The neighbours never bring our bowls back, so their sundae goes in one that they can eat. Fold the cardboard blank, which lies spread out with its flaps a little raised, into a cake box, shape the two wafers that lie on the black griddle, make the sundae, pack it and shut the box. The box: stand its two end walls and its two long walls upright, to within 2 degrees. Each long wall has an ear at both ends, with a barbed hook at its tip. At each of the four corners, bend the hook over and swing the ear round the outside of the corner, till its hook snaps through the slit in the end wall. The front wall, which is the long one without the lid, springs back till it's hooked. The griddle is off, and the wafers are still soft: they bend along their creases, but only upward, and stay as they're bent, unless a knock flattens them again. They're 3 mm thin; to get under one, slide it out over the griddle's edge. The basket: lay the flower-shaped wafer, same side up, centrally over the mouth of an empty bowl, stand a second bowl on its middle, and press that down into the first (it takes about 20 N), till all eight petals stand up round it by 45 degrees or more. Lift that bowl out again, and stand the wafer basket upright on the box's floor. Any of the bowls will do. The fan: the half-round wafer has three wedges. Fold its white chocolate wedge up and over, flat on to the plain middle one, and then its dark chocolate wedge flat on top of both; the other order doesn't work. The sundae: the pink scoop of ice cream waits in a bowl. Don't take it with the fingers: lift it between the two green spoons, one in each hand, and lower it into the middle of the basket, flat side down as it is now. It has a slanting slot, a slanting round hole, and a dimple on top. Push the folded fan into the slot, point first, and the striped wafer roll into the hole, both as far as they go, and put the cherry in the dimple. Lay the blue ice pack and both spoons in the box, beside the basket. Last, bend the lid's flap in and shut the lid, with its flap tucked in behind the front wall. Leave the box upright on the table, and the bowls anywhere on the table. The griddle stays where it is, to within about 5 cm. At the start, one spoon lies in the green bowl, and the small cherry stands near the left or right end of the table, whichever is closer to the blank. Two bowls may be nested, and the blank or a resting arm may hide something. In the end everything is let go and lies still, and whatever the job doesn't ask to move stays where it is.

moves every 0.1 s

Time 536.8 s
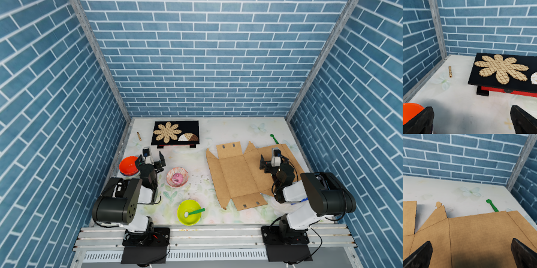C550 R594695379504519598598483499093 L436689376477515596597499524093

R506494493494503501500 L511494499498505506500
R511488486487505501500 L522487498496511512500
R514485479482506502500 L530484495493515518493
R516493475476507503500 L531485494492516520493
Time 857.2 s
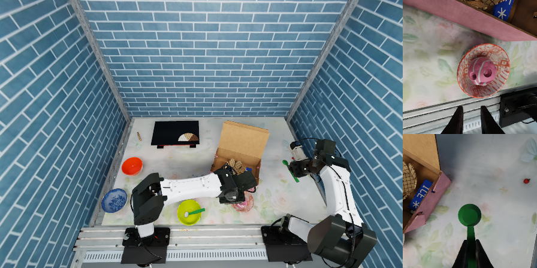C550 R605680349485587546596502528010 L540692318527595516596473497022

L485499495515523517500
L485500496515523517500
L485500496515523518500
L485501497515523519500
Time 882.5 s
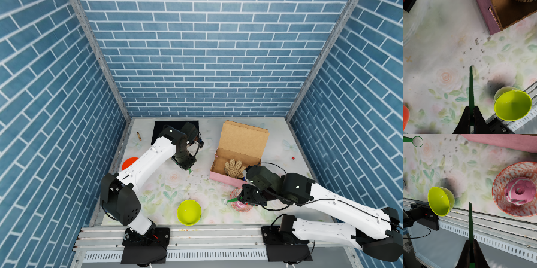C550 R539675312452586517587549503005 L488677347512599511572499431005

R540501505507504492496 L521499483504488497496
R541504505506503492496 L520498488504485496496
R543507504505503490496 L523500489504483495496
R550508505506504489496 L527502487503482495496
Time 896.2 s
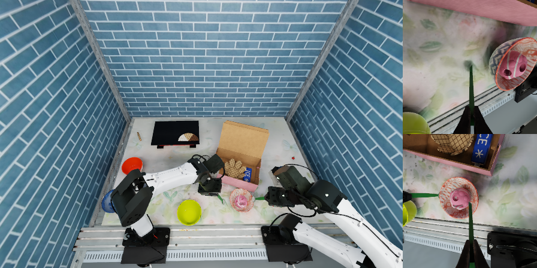C550 R567679314469591529595532502005 L522699325541591489590458486005

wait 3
L500505501
L499508501499501501496
L499508501
L499507500
L499507500
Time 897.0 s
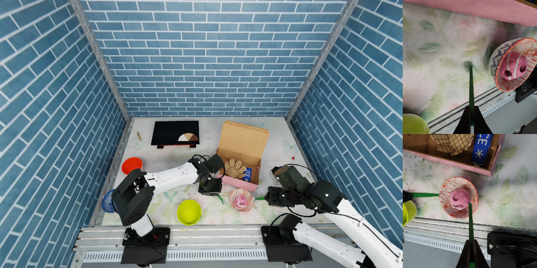C550 R567679314469591529595532502005 L522699325541591489590458485005

L498507500499501502514
L498506499499500502509
L498506499499500502506
L498503500
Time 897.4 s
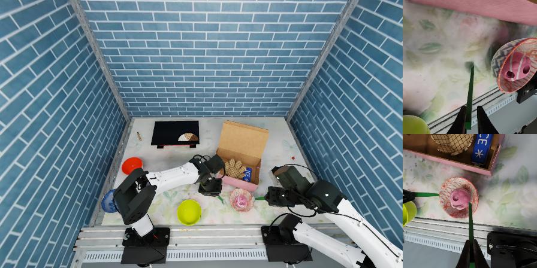C550 R567679314469591529595532502005 L522701325539591489590459485014

L498502500
L499502499
L499502499
L499502499
L498502500
L499503500499500500500
L500505499499500499500
L501503499500500498500
L502501498500500496500
L501503497499500496500
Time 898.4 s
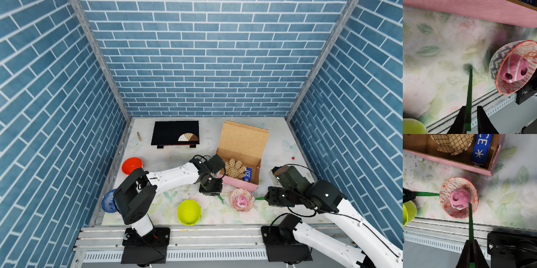C550 R567679314469591529595532502005 L523701325541591490590458485014

L500505496499500497500
L500503496498500497500
L500501496499499497500
L499500496
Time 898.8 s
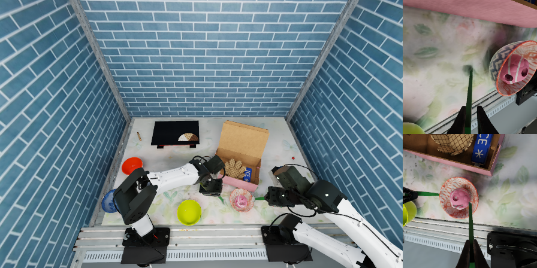C550 R567679314469591529595532502005 L524702325542590490589457484014

L498500496
L499499496
L499498496
L499499496498500499487
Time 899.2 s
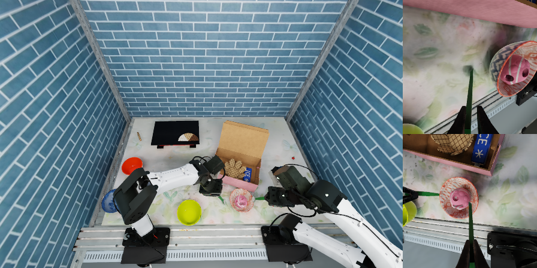C550 R567679314469591529595532502005 L524702325542590490589457484014

L498499496498500499487
L498499496
L497499496
L497499496
L497499496
L497499496
L497499496
L497499496
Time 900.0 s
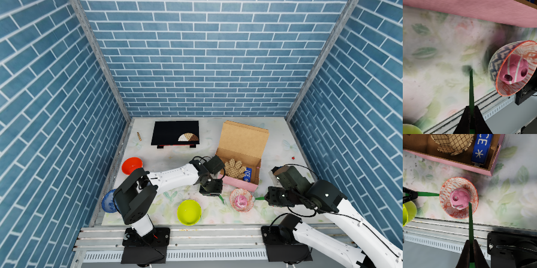C550 R567679314469591529595532502005 L524702325543590489588456484005

L497499496
L497499497
L498499498
L498499499
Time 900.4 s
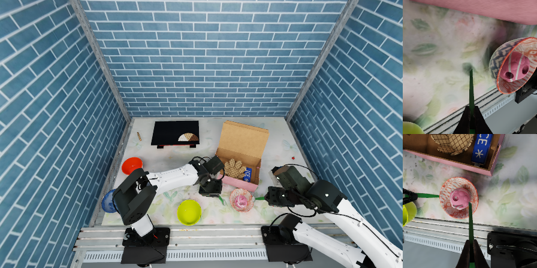C550 R567679314469591529595532502005 L523702324543590488588456485005

hold
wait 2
L502479500505499499496
L503459499509498499496
L504447499511497500496
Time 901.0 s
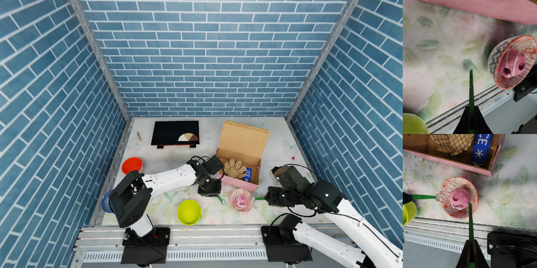C550 R567679314469591529595532502005 L523696323543590491589456485005

L505443501512496501496
L502451500511495503496
L498460498510494506496
L503474495510494509496
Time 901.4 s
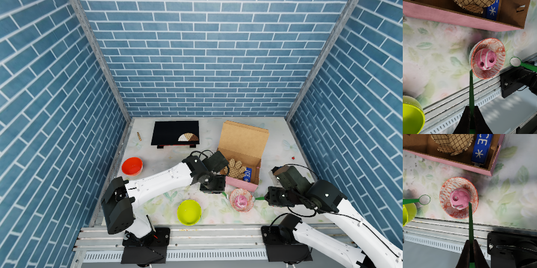C550 R567679314469591529595532502005 L525680322544590501589457483005

L511484493511494509496
L515493495511493508496
L516501499510493507496
L515505503509493505496
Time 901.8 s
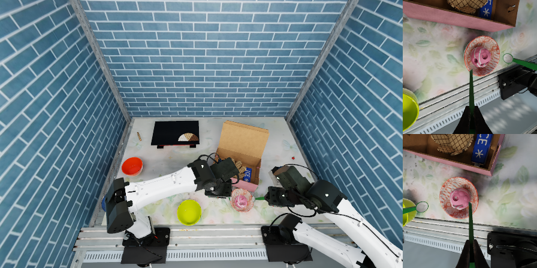C550 R567679314469591529595532502005 L529677317539592510591463482005

L513504506508494503496
L513503505508495503496
L513503505507496502496
L514505504507496502496
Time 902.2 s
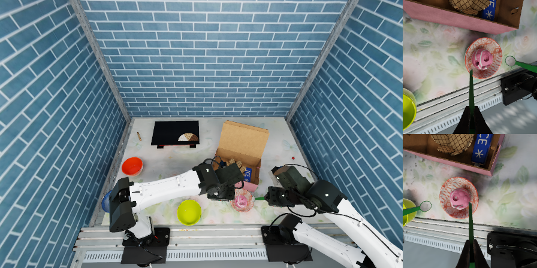C550 R567679314469591529595532502005 L530678316535593514593467484005

L513506503506496503496
L514506503506497503496
L513504504506497502496
L511502506505498501496
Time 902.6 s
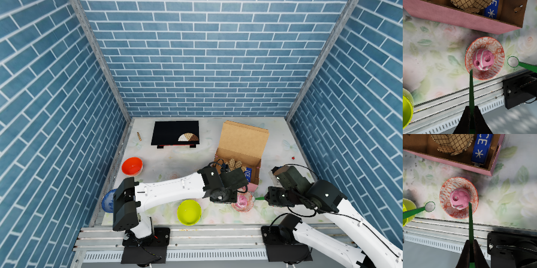C550 R567679314469591529595532502005 L531680315532593517594470485005

L509500507505498500496
L509499507504499500496
L509499506504499500496
L509499506504499500496
L509500506504499500496
L509500506504499500496
L509500506504500500496
L509500505504500500496
L509500505504500500496
L509500506504500500496
L509500506504500500496
L509500505504500500496
L509500505504499500496
L509500506504499500496
L509500505504500500496
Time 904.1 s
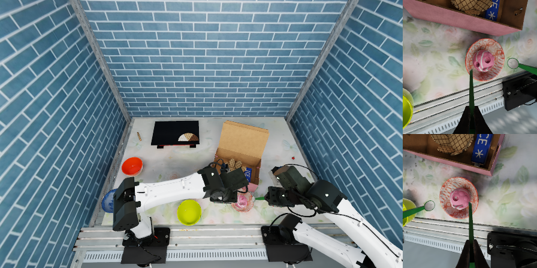C550 R567679314469591529595532502005 L531680316532593518594470486005

L509500505504500500496
L509500505504500500496
L509500505504500500496
L509500505504500500496
L509500505504500500496
L508500505
L506500504
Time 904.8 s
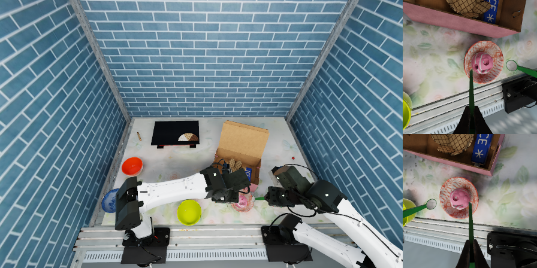C550 R567679314469591529595532502005 L533680317531593520595471486005

L503499503
L502499502
L502499501
L502499501
R498505504 L501505504500500500496
R496509507499500500496 L501512507501500501496
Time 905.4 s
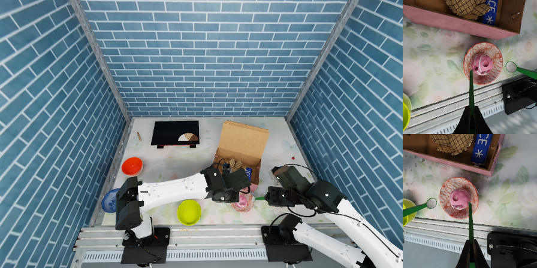C550 R567679314469591529595532502005 L533680317532592521594471486005

R496513509 L502515509
R495514510 L501518508
R494509507 L499515507
R494503504500497501496 L498511506
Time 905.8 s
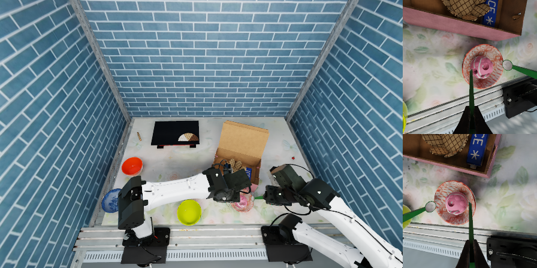C550 R567683316471591528595530499005 L535683318532592521594471485005

R494504502501497502496 L497512504
R496508501501497502496 L496517503
R496512500501497502496 L495522503
R496514500501498502496 L496523503
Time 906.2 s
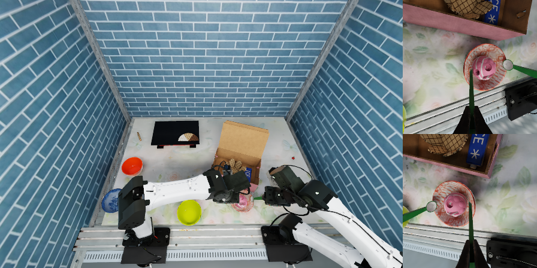C550 R567686316471591528595530500005 L534686318532593521595471485005

R496514501501498502496 L498521504
R495514502501498502496 L499521504
R494513502501498502496 L500521503
R493513502502498502496 L500521502
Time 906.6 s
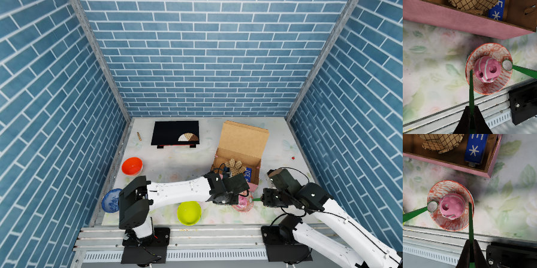C550 R567690316470591528595531501005 L535691318532592521595471485005

R493513501501498501496 L502520501
R492513501 L503518500
R494508502 L502514500
R494507503 L501513500
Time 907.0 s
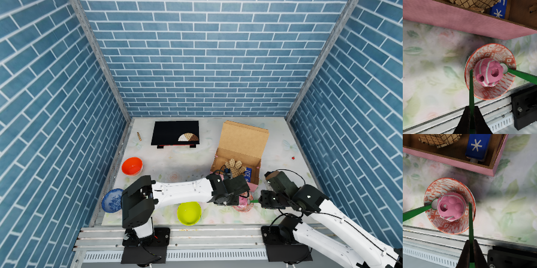C550 R565694316469591528595532502005 L536694319532592522594471485005

R494507504501501499496 L500513499
R494509503 L500515499
R496508503 L499514498
R498505503 L498512498
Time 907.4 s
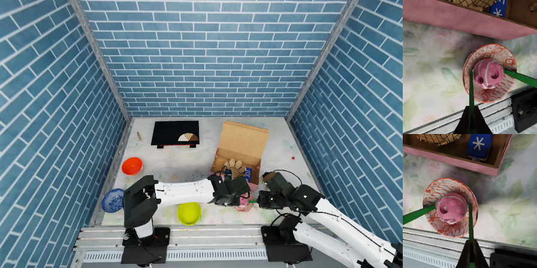C550 R564696316470591527595531502005 L537696319532592522594471485005

R499502502 L497509499
R500501501 L498506499500499501496
R501501500500500500496 L499503500
L500503500500499500496
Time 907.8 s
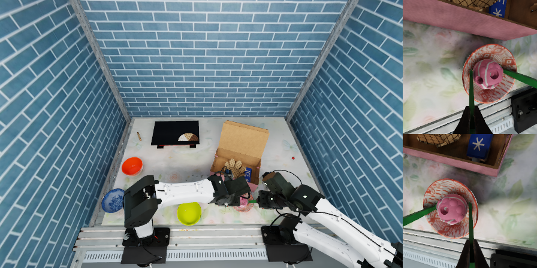C550 R564696316470591528595531501005 L537696319532592522594471485005

L500503500
L500503500
L500503500
L500503500
L500503500
L500503500
L499503500
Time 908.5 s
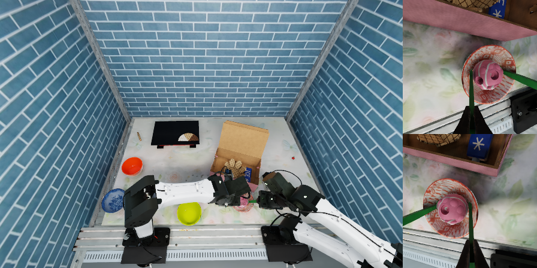C550 R564696316469591528595532502005 L538696319533592522594470486005

L499502499
L499502499
L498502499
L499502499
L498502499
L498502499
L499502499
L499502499
L499502499
L498502499
L498502499
L498502499
L499502499
L499502499
L498502499
L498502499
L498502499
L498501499
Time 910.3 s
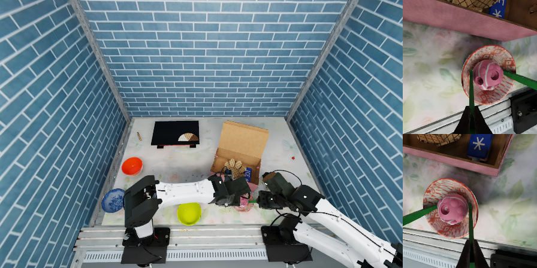C550 R564696316469591528595532502005 L538696319533592523594470486005

L498501499
R498502499 L502502499
R497504499501500501496 L506503498500501500496
R494502500501500502496 L509501499500501498496
R493498501501500503496 L511496499500501496496
R491495503501499504496 L513491501500501494496
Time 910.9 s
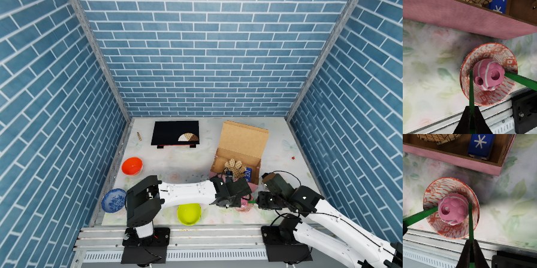C550 R563697316468591528595532502005 L539698318532592522594471485005

R489493504502499505496 L516488500500501493496
R486491504502498506496 L519486500500502491496
R484489505503498507496 L523484500500502490496
R481487506503498509496 L526482500500502488496
R482487507503498508496 L526482500500502488496
R480486507504497510496 L529480500500502487496
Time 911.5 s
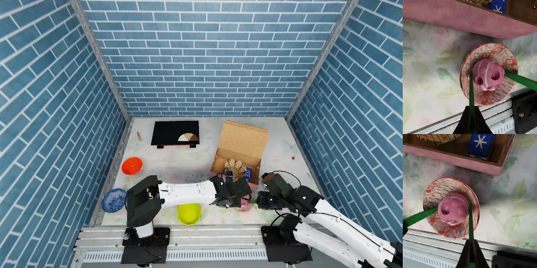C550 R563697316468591528595532502005 L539698318532592522594471485005

R477484508504497511496 L533477500500503485496
R474483509505497513496 L536475500500503483496
R472481510505496514496 L539473500500503481496
R469480510506496515496 L543471500500504480496
R468480511506495516496 L544471500500504479496
R469478510506495516496 L543470499500504480496
R469476510505495516496 L542469499500504480496
R469474510505495516496 L541465499500504480496
R469472510505495515496 L541461499500504480496
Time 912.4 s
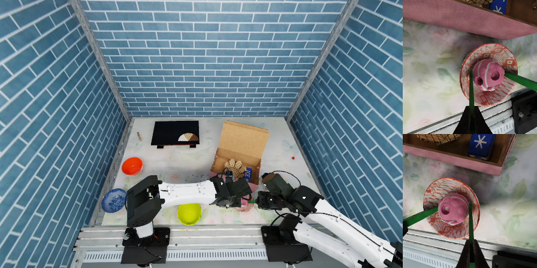C550 R563697316468591528595532502005 L539698318532592522594471485005

R470469509505495515496 L541457499501504479496
R470466509505495516496 L541454499501504479497
R471466508506496516496 L541453499501504478497
R470464509506495516496 L540451498501504479497
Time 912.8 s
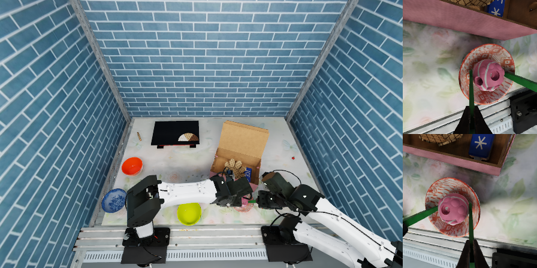C550 R563695316469591527595532501005 L539696318532592522595471485005

R470462509506495516496 L539449498501504479497
R470461509506495516496 L539448498501504479497
R470460509506495516496 L538448498501504479497
R470460509506495516496 L537447498501504479497
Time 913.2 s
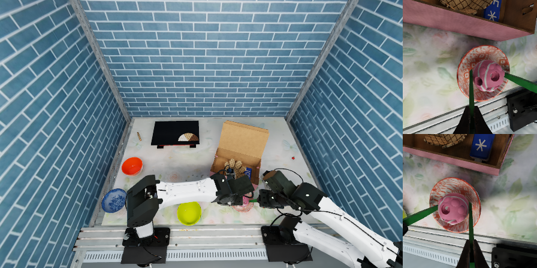C550 R563692316470591527595531501005 L539693319532592522595471485005

R470460509506495516496 L537447498501504479497
R469460510506495517496 L536447497501504479497
R469461509506495517496 L535448497501504479497
R469461509506495517496 L535448497501504479497
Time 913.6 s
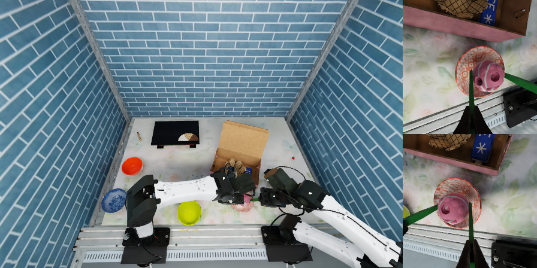C550 R564688316470592526595531501005 L540689319531592522595471485005

R469460510507495517496 L534447497501504479497
R469460510507495517496 L534447498501504479497
R469460510506495517496 L534447498501504479497
R470461511506495517496 L533448500501504479497
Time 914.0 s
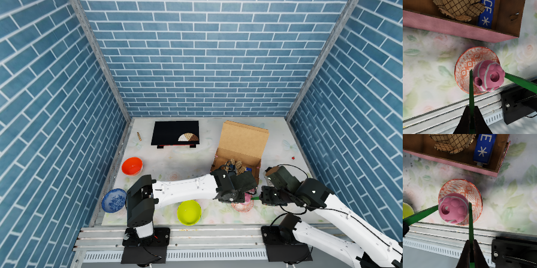C550 R564684316470592527595531501005 L540685319531592522595471485005

R470461512506495517496 L532450503501503479497
R470461512507495517496 L531451505501503480497
R469461513507495517496 L530453506501504481497
R469462514507494517496 L530454506501505481497
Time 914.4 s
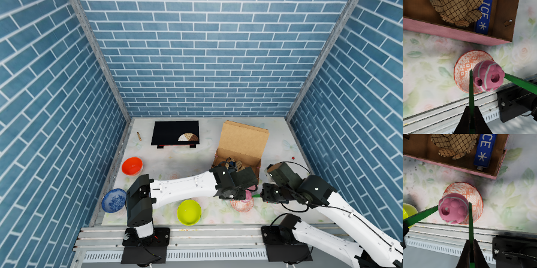C550 R564680317470591528595531499005 L540681320532592523595471486005

R470463514506494516496 L531457506501506482497
R470464514506494516496 L530459506500506482497
R470465513506494516496 L530460506500506482497
R470467512505494516496 L530462505500507483497
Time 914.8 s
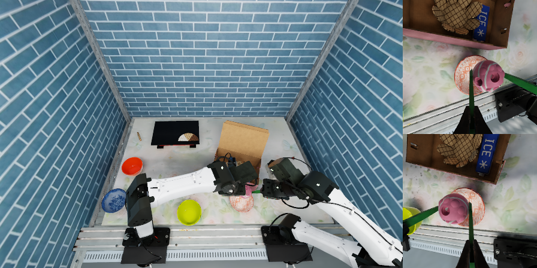C550 R563676320470591530595531499005 L540677323533592524594470486005

R470469513505494516496 L531463506500507483497
R471470514505494515496 L531465507500508483497
R471471515504494515496 L530466507499508483497
R471473512504493515496 L530468504499507483497
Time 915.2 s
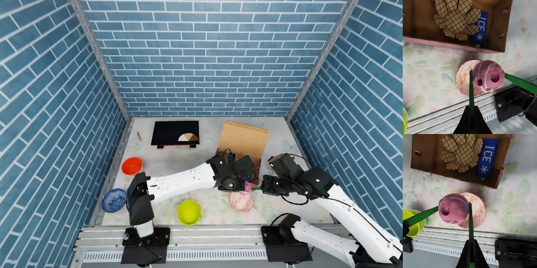C550 R563673323471591531595531497005 L539674326533592523594470485005

R471474513505493515496 L530469504500508483497
R471475513505493515496 L530470505500508483497
R471475516506494515496 L531470508500508483497
R470474519507495515496 L530469510500508483497
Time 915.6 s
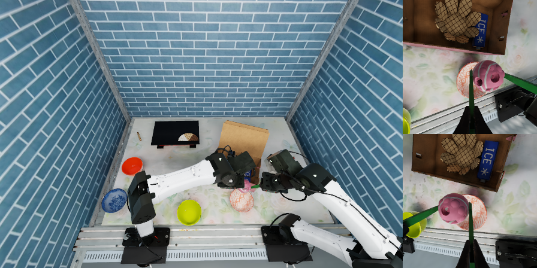C550 R563673325471591529595531496005 L539674329533592522594470484005

R470474518507494516496 L530470507500508483497
R470476518507494515496 L530470507501508483497
R471476519507494515496 L530470508501508483497
R470476520507494515496 L530471509501508483497
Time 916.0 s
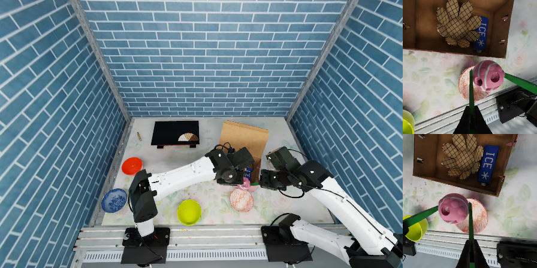C550 R562673328471591530595531495005 L538673332533592522594471482005

R470476522507495515496 L530471511501508483497
R471476518507494515496 L530471507501508483497
R471476518507494515496 L530471507500508483497
R471476519507494515496 L529472507500508483497
